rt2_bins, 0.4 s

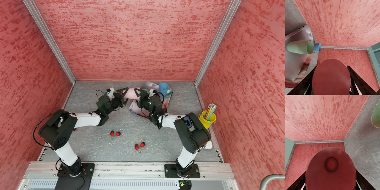R 408 -30 229, 76 65 -3, -3 -2 -100, 79. L 413 26 230, 76 -65 0, 0 0 100, 69. Camera -147 -69 895, 63 0 -77, 1 -100 1

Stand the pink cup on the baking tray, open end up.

0 128 128 130 130 126 128 72 128 128 127 129 130 128 0
